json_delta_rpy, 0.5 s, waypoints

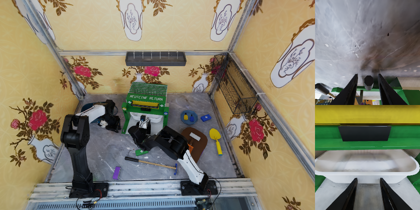R 411 2 70, 96 -18 -21, -19 -98 1, 49. L 378 207 25, -4 -24 -97, 99 -15 0, 44. Camera -130 -64 895, 64 -2 -77, -2 -100 1

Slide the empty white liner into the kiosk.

{"right": {"position": {"x": 34.0, "y": 6.8, "z": 5.9}, "rotation": {"roll": 1.2, "pitch": -1.1, "yaw": 2.9}, "grip": 0.54}, "left": {"position": {"x": 0.1, "y": 0.0, "z": 0.0}, "grip": 0.48}}
